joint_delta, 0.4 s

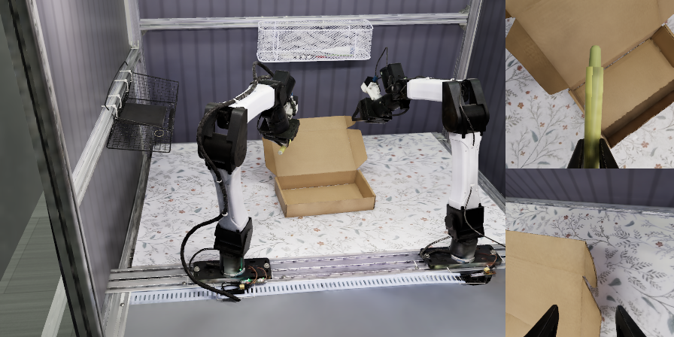R joints 12 107 90 -27 -16 7, 498 -151 193, 61 43 -66, 31 -90 -29, 51. L joints -30 80 76 -55 1 0, 304 133 215, 45 -26 -85, -50 -87 0, 13. Camera -997 331 889, 86 -7 -50, -8 -100 0

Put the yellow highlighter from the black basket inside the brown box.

R500500500500500500499 L436571450597493507487
